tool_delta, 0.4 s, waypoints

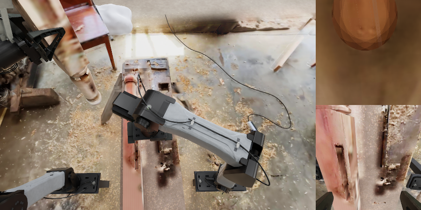R -30 592 158, -6 100 0, 99 6 10, 92. L -255 292 349, 66 4 75, 75 -1 -66, 65. Camera 728, 0 90 43, 100 0 0

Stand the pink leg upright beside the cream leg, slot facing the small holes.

R470444527493499503500 L517508497497506504485
